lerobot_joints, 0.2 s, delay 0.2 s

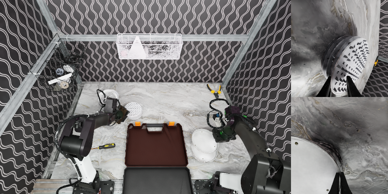R joints -12 75 52 -60 -2 -18, 227 -348 91, 14 2 -99, 10 -99 0, 4. L joints -10 103 53 1 21 -67, 418 167 54, 54 -47 -70, 52 -47 71, 28. Camera -123 48 879, 64 0 -77, 0 -100 0
{"right_j1.pos": -12.4, "right_j2.pos": 74.5, "right_j3.pos": 51.9, "right_j4.pos": -59.5, "right_j5.pos": -2.5, "right_j6.pos": -18.3, "right_grip.pos": 4, "left_j1.pos": -10.4, "left_j2.pos": 103.1, "left_j3.pos": 53.3, "left_j4.pos": 1.1, "left_j5.pos": 21.5, "left_j6.pos": -66.8, "left_grip.pos": 29}

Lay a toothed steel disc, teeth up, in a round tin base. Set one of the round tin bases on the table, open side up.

{"right_j1.pos": -0.4, "right_j2.pos": 101.9, "right_j3.pos": 81.2, "right_j4.pos": -60.2, "right_j5.pos": -0.5, "right_j6.pos": -3.9, "right_grip.pos": 0, "left_j1.pos": -8.3, "left_j2.pos": 103.2, "left_j3.pos": 42.2, "left_j4.pos": 22.5, "left_j5.pos": 26.6, "left_j6.pos": -70.8, "left_grip.pos": 25}
